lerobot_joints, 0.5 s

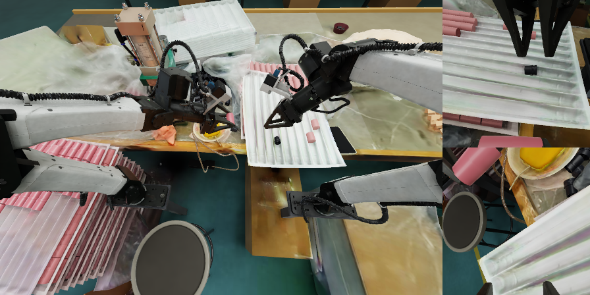R joints 19 82 64 -65 -42 -35, 210 -121 159, -13 66 -74, 80 -37 -47, 37. L joints -37 77 38 7 41 18, 217 3 159, 11 -91 -40, -99 -15 6, 41. Camera -86 1 555, 46 5 -89, 5 -100 -3
{"right_j1.pos": 18.7, "right_j2.pos": 82.2, "right_j3.pos": 63.6, "right_j4.pos": -64.6, "right_j5.pos": -41.8, "right_j6.pos": -35.2, "right_grip.pos": 39, "left_j1.pos": -37.4, "left_j2.pos": 77.3, "left_j3.pos": 37.8, "left_j4.pos": 7.5, "left_j5.pos": 40.7, "left_j6.pos": 18.4, "left_grip.pos": 44}

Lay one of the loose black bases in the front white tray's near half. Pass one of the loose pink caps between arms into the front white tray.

{"right_j1.pos": 20.0, "right_j2.pos": 81.7, "right_j3.pos": 65.2, "right_j4.pos": -58.0, "right_j5.pos": -50.8, "right_j6.pos": -2.3, "right_grip.pos": 45, "left_j1.pos": -37.3, "left_j2.pos": 76.1, "left_j3.pos": 38.8, "left_j4.pos": 9.6, "left_j5.pos": 40.3, "left_j6.pos": 18.1, "left_grip.pos": 32}
